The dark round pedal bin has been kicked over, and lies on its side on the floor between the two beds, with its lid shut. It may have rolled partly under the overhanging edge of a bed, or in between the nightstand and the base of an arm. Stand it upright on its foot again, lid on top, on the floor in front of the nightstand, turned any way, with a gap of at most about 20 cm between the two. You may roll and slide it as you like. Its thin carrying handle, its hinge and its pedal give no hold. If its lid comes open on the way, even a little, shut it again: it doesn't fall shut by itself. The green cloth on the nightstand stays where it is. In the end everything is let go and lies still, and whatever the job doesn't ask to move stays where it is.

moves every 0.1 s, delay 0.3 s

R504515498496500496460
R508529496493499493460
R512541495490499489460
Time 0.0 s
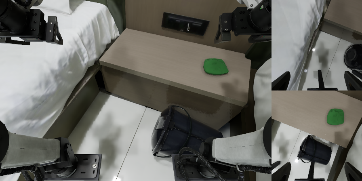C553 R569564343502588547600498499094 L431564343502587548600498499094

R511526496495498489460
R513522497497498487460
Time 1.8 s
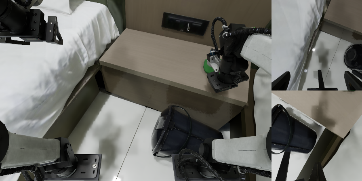C553 R581613333535593514591463518000 L431564343502587548600498499094

R517527494495495486500
R518536489492495485500
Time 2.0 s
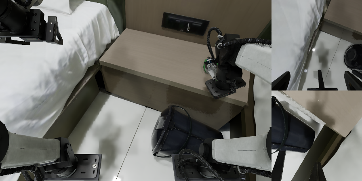C553 R582619330539591511589460522000 L431564343502587548600498499094

R515526491493496487500
R516523492495496487500
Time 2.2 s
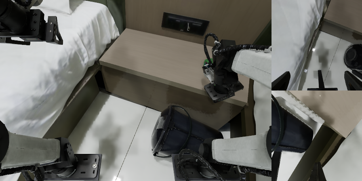C553 R584623330543590510586456525000 L431564343502587548600498499094

R517524493496495486500
R518532487494495485500
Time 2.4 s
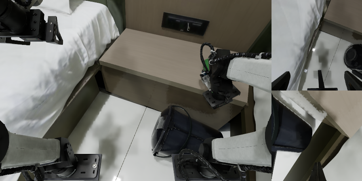C553 R585630326547588506584454530000 L431564343502587548600498499094

R520535483493496485500
R521533486495496485500
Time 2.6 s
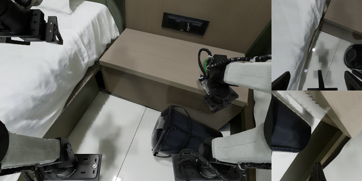C553 R587633326550586506581451531000 L431564343502587548600498499094

R520522492498497486500
R522521492499499486500
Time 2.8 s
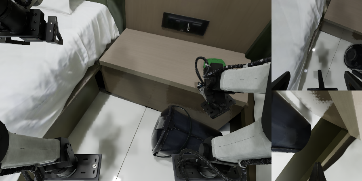C553 R588641322554584503578449537000 L431564343502587548600498499094

R523522490500500486500
R524525485499501487500
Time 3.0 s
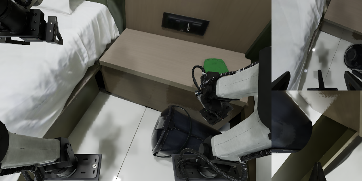C553 R590647319558581501574447541000 L431564343502587548600498499094

R522522484500501488500
R519510494502501489500
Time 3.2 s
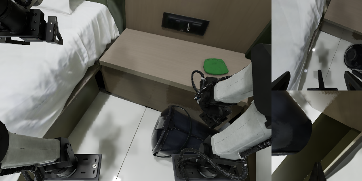C553 R592651317561579501572444542000 L431564343502587548600498499094

R518506497504501489500
R517505497503501490500
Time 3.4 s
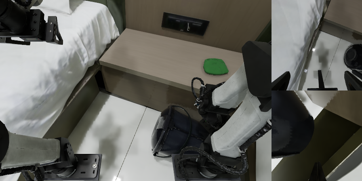C553 R594657313563578498571444544000 L431564343502587548600498499094

R516507490501502491500
R513503491500502492500
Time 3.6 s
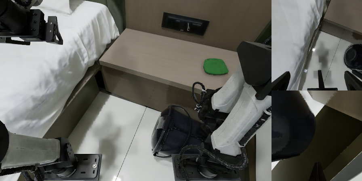C553 R595658313565576500569441542000 L431564343502587548600498499094

R512500493501502493500
R511499493501502493500
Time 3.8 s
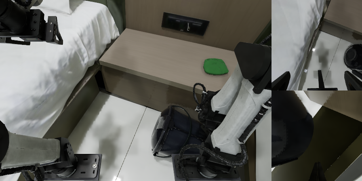C553 R597661311566575500568440542000 L431564343502587548600498499094

R510501489499502494500
R509502487498502494500
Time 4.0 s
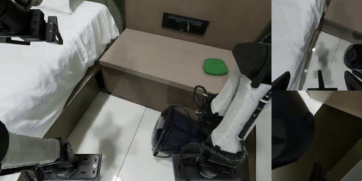C553 R598662311568574501567438541000 L431564343502587548600498499094

R509501488498502494500
R509501488498503494500
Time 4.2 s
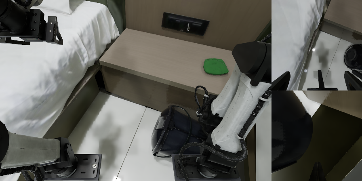C553 R598663310568573501567437540000 L431564343502587548600498499094

R508499491499502494500
R507497492498502495500
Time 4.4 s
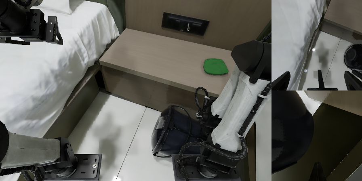C553 R599664309569573501566437540000 L431564343502587548600498499094

R506496492498502495500
R505496492497502495500
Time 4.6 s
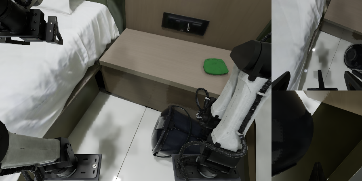C553 R600664309569572502566436539000 L431564343502587548600498499094

R505496491497502496500
R504497490497502496500
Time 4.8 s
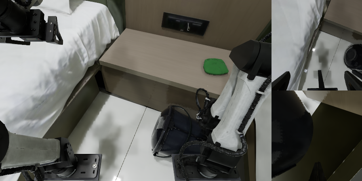C553 R600664310570572503565435539000 L431564343502587548600498499094

R503498491497502497500
R502499493497502498500
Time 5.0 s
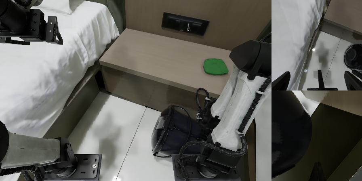C553 R600664310571571503565434539000 L431564343502587548600498499094

R502499496
R501500498
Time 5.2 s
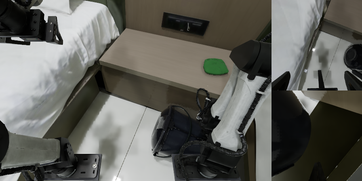C553 R601664308572570501564434539000 L431564343502587548600498499094

hold
hold
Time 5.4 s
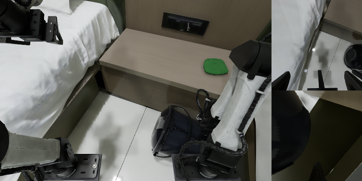C553 R601663308573569500563433539000 L431564343502587548600498499094

R499501498
R498501498
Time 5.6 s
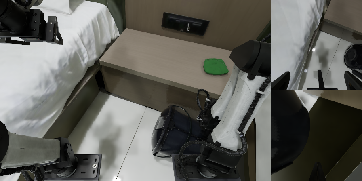C553 R601663308573568500563433539000 L431564343502587548600498499094

hold
hold
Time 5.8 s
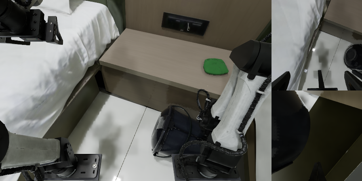C553 R601663307573569499563433539000 L431564343502587548600498499094

hold
hold
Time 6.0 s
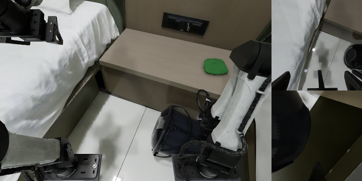C553 R601663307573569498564434540000 L431564343502587548600498499094

hold
R505507495502502506500
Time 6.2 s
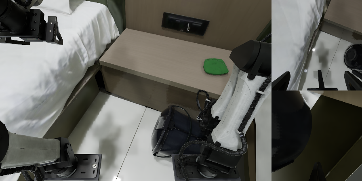C553 R601663307572569498564434540000 L431564343502587548600498499094

R509515489502504513500
R512522486504504518500
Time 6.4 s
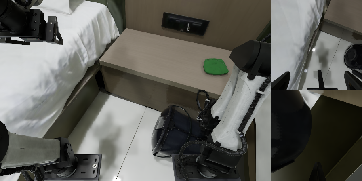C553 R601663307572569498564434540000 L431564343502587548600498499094

R510526490506501520500
R509528500507499518500
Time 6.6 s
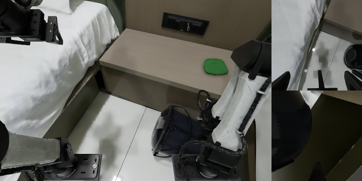C553 R603664304570571494568436536000 L431564343502587548600498499094

R509527508509498514500
R510527517509499509500
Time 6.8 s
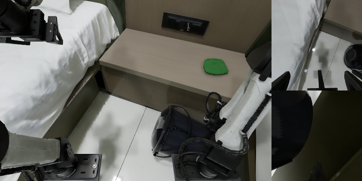C553 R606668298563577489576443530000 L431564343502587548600498499094

R511526520508502505500
R504525519509504506500
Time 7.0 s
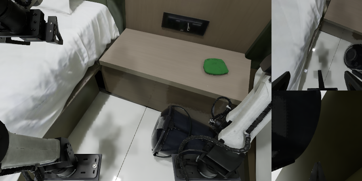C553 R606672295555582487582449527000 L431564343502587548600498499094

R498525516512507509500
R483521513512504515500
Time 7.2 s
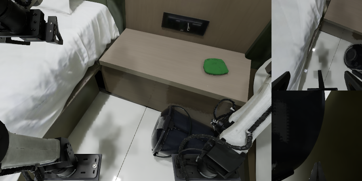C553 R608676296553584488584451525000 L431564343502587548600498499094

R472518513511500520500
R460517516511494524500
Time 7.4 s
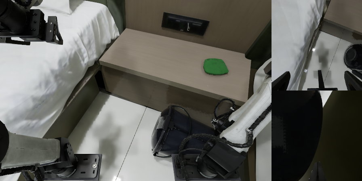C553 R609679299552585489585451521000 L431564343502587548600498499094

R450517517510490529500
R441516516510488534500
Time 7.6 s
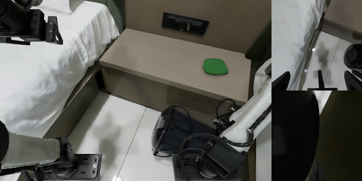C553 R610680300551586491586451515000 L431564343502587548600498499094

R434516516510486537500
R430515517509484538500
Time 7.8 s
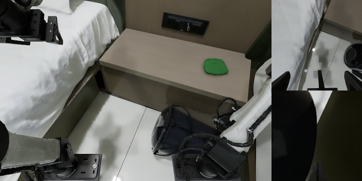C553 R609680302548588495587453513000 L431564343502587548600498499094

R429512517509482537500
R429509517507480535500
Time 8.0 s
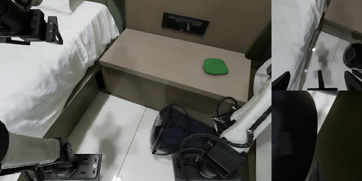C553 R605681304540592500591461514000 L431564343502587548600498499094

R432506517507478532500
R437503519506476528500
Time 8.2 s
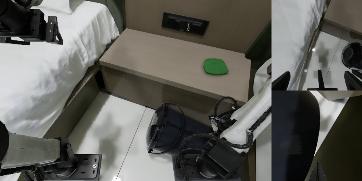C553 R599683306528596505594471517000 L431564343502587548600498499094

R443500520506476524500
R447499520506475521500
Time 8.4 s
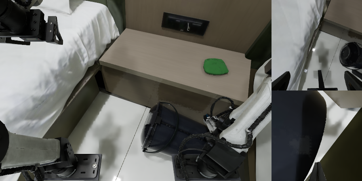C553 R591684308516598508595483525000 L431564343502587548600498499094

R449498519506475519500
R455497518506476516500 L509511505497499498460
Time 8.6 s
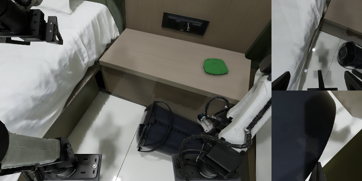C553 R584685310506599510593491534000 L431564343502587548600498499094

R459497516505478515500 L517523510493498495460
R463497515505480513500 L523532514490496493460
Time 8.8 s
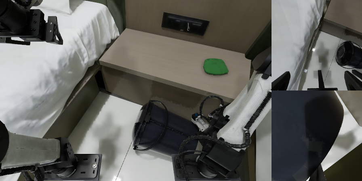C553 R579685312500599511590495544000 L431564343502587548600498499094

R465497515505481512500 L523536518490494494460
R466497515505481512500 L523535518491492495460
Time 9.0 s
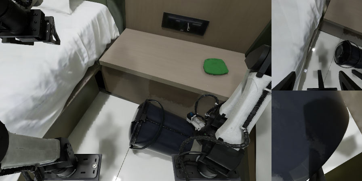C553 R574685314495599511584498555000 L435568344505589544600495498050

R466497514505481512500 L522533517492491496475
R467497514505481511500 L521533517493490497492
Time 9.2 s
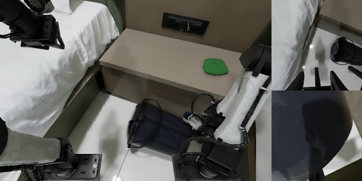C553 R571685316492599511579499561000 L439574346508592538600492500017

R466497514505481511500 L521534517493489497500
R466497514505481511500 L522535517493489498500
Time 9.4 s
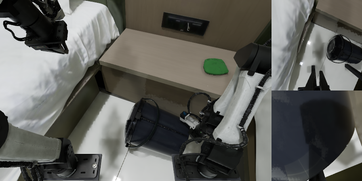C553 R569685317491599511576500565000 L443578347509594534599490501000

R466497514506481510500 L522535517494488499500
R466496514506481510500 L523535516495488500500
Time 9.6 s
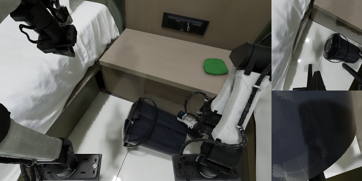C553 R566685318489599511570500571000 L447583349510595530599488505000

R466496513506481510500 L522535515495488500500
R467496515506481510500 L522535515496488501500
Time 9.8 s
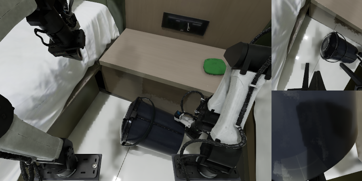C553 R564685320488599511565499576000 L451589351510596526599487509000

R467496516506481510500 L522536514497488501500
R466496515506481510500 L522537513497488502500
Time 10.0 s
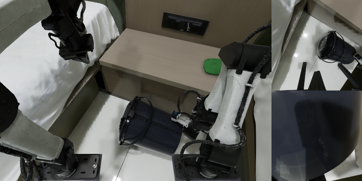C553 R561685321486598511558499581000 L456594353510597523598487513000

R480496507503488507500 L523537513498487502500
R494496498500495504500 L523537514499487502500
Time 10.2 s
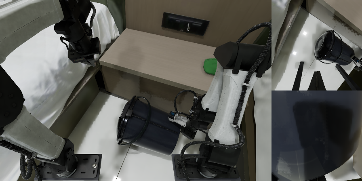C553 R558685322485598511552498585000 L460599354509597521598488517000

R505496492498500501500 L522537513499487502500
R506491479498503503500 L522537512500486502500
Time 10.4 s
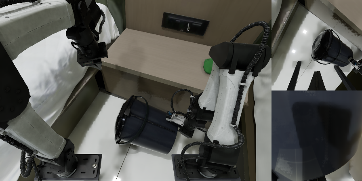C553 R555685324484598512546497589000 L464605356508598519597488522000

R506486470499505506500 L523538512501486503500
R504483462500505508500 L523538511502486503500
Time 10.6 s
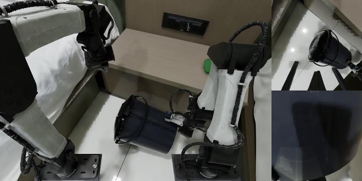C553 R556685323484598511547498588000 L469610357507598518596489526000

R490484470503499512500 L523538511503486502500
R477484483507493515500 L522538511503485502500
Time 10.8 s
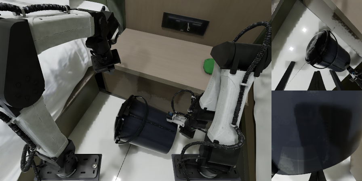C553 R559684318484598509552500586000 L473616358505598518594489531000

R468485492511488517500 L522538510504485502500
R465486497512486518500 L523538510505485501500
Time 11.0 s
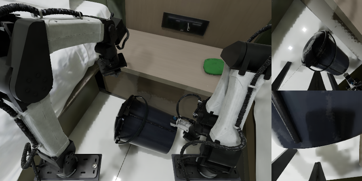C553 R560682309483598506556505582000 L478622359504598518593490535000

R464487501512485518500 L523539509505485501500
R464488503512485519500 L522538510506485501500
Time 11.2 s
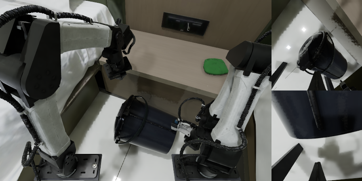C553 R557681306478597506553507585000 L482627361503598519591489540000

R463490501511484519500 L522539510506485500500
R461491497509484519500 L523539509507484499500
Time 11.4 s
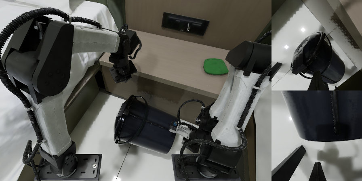C553 R554679305472596508549507587000 L487633361502598521588488545000

R460492494508483519500 L522538508507484499500
R461491494508483519500 L523539508508484498500
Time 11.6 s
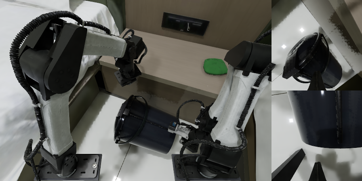C553 R551679306467594510543505590000 L492638362502597523586486550000

R463491495508484519500 L523539507509484497500
R464491495507484519500 L522538507509484497500
